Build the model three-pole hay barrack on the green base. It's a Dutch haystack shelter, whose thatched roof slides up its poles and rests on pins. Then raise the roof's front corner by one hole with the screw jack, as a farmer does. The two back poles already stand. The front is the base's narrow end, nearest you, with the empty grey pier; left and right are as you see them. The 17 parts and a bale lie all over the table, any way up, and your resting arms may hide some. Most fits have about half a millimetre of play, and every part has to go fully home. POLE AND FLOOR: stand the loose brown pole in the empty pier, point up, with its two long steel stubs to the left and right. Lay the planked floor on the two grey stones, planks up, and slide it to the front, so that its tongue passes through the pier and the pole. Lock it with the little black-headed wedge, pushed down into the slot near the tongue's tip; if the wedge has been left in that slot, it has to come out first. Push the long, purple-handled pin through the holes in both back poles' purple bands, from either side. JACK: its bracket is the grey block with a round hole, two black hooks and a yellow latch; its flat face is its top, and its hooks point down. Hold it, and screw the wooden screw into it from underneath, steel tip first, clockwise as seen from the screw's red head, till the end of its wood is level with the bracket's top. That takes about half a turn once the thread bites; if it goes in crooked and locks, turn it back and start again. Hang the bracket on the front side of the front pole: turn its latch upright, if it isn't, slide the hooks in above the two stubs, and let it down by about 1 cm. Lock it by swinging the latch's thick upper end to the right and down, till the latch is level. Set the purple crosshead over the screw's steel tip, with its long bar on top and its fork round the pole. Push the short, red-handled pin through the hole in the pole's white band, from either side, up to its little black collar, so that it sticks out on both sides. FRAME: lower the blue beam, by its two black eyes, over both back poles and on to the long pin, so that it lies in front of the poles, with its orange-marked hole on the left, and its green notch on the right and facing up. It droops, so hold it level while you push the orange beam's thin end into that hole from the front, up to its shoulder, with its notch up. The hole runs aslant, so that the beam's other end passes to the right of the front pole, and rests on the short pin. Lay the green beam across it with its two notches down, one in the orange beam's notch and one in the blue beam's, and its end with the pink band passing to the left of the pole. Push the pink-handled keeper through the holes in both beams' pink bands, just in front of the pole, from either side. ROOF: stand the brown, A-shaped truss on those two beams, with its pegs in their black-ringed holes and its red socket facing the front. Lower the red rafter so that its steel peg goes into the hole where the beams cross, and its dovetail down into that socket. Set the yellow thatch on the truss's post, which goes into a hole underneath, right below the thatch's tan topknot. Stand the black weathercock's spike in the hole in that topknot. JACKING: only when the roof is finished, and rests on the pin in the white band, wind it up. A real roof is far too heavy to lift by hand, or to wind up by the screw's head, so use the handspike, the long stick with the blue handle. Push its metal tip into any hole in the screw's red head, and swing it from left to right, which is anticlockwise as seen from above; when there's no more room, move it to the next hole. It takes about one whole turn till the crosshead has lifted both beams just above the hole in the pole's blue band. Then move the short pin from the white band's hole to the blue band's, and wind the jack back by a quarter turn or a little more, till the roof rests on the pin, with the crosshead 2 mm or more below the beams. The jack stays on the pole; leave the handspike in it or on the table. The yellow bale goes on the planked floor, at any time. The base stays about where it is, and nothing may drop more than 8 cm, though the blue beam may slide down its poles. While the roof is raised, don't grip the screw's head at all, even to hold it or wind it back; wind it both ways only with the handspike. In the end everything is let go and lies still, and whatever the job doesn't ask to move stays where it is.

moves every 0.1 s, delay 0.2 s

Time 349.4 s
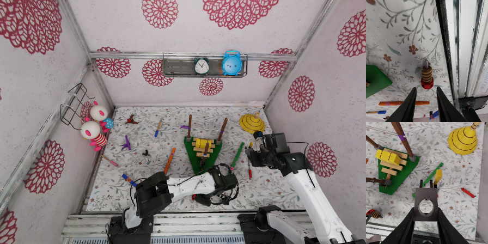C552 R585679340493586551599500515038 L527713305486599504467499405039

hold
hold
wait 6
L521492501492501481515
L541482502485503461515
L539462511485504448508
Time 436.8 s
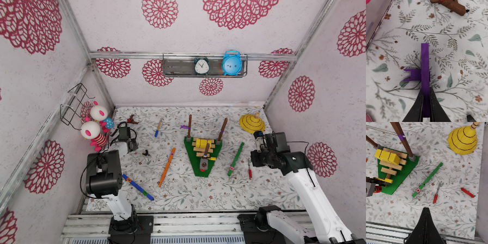C552 R586678340493586550599499515000 L421722377480585548592499540012

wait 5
L506489491495505498490
L512479483490509497490
L535468485490519496490
L555463489492528496490
L576471485491537495490
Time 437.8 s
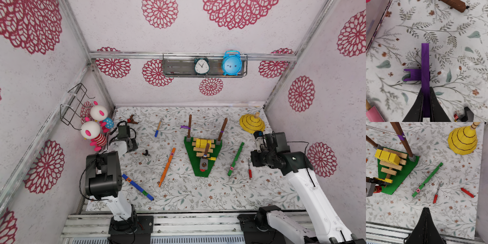C552 R586678340493586550599499515000 L422718375481588545593500538012

L585478479490542495490
L583481470489543495490
L581480465490543495490
L578476459491543494490
L576474454492543494490
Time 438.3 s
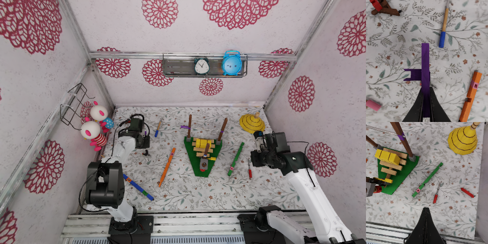C552 R586678340493586550599499515000 L449704372504591542600498494012

L571473446492543494490
L568472441492543494490
L562472435492543493490
L557471431492543493490
L551470427493544493490
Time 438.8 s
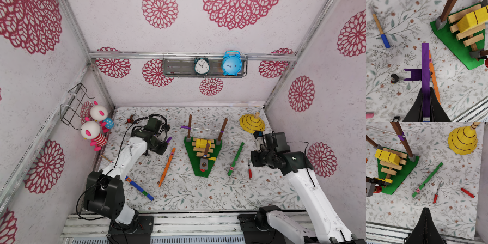C552 R586678340493586550599499515000 L479692358528592527583492445012

L547469425494544492490
L548468437504547492490
L550467450513549491490
L559484472516549493490
L567500490517547494490
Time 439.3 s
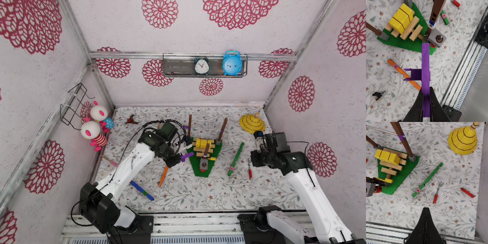C552 R586678340493586550599499515000 L500679335543590508541488409012

L563520502511538497490
L555533508506530498490
L535530511502519498490
L521521513501511497490
L511512511499506497490
